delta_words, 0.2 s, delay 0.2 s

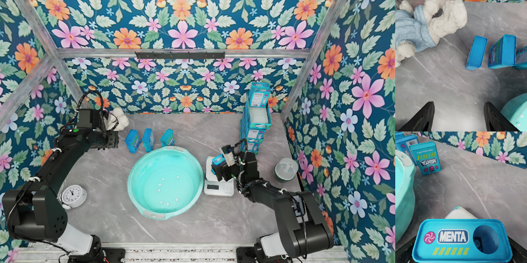R 107 801 473, -51 48 72, 82 0 58, 92. L -371 709 523, -1 82 57, 100 0 2, 61. Camera 905, 0 78 63, 100 0 0

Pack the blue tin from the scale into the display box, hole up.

R left 1 up 3 away 5 tipaway 2 cw 1 tipleft 1 close 20 L right 0 tipaway 0 close 1
